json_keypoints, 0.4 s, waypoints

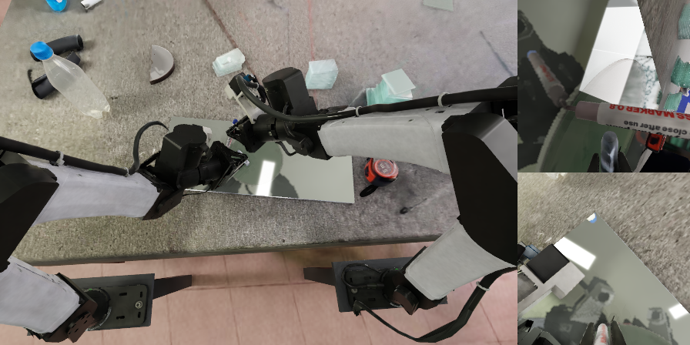R 352 21 70, 32 72 -61, 71 -61 -34, 10. L 298 3 25, 42 -70 -58, 31 -49 82, 12. Camera 57 -6 571, 35 -5 -93, -6 -100 3
{"right": {"points": [312.8, -66.0, 143.4, 340.8, 29.8, 75.1, 362.3, 11.4, 64.8]}, "left": {"points": [246.8, 87.0, 94.1, 302.5, -4.6, 38.0, 292.8, 10.9, 12.1]}}

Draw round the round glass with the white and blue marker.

{"right": {"points": [334.9, -84.4, 131.8, 377.3, -3.8, 53.0, 389.7, -18.5, 47.3]}, "left": {"points": [238.3, 96.1, 76.5, 289.9, 11.1, 8.5, 282.8, 21.6, -7.0]}}
